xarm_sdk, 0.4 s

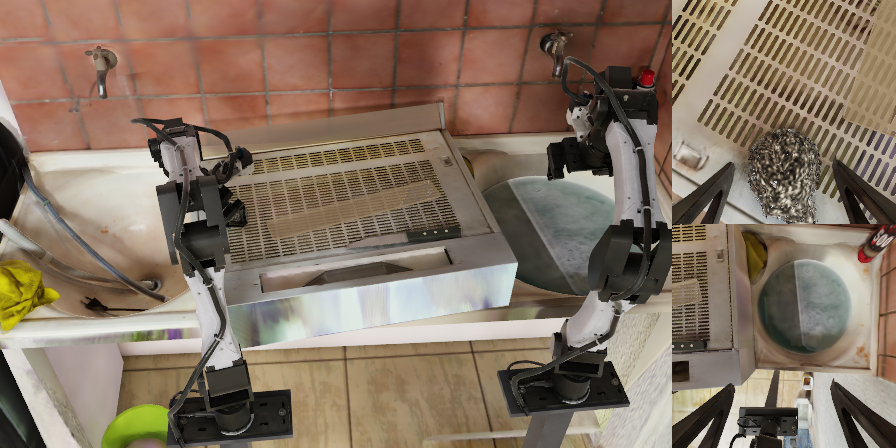R 270 -353 305, 46 -1 -89, 1 -100 1, 92. L 401 308 154, 25 -40 -88, -82 -57 2, 92. Camera -694 178 1149, 72 -6 -69, -10 -100 -1
right.set_servo_cartesian([270.5, -352.7, 304.7, 179.1, -27.2, 1.2])
right.set_gripper_position(850)
left.set_servo_cartesian([401.1, 307.7, 154.0, 178.6, -28.4, -54.9])
left.set_gripper_position(850)

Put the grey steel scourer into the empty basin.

left.set_servo_cartesian([400.9, 309.3, 153.9, 178.5, -28.5, -54.3])
left.set_gripper_position(765)
